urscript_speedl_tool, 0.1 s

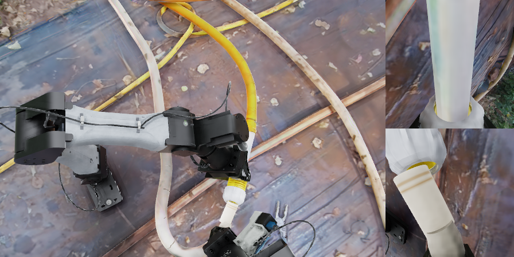R 58 856 11, -19 85 49, 61 49 -62, 25. L 107 872 143, 55 76 -34, 78 -62 -12, 46. Camera 1003, 0 96 29, 100 0 0

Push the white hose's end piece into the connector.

speedl(in_tool([-0.012, 0.000, 0.004, 0.05, 0.10, 0.04]), a=5) # right
rq_move(255) # right
speedl(in_tool([0.000, 0.000, 0.000, 0.00, 0.00, 0.00]), a=5) # left
rq_move(254) # left
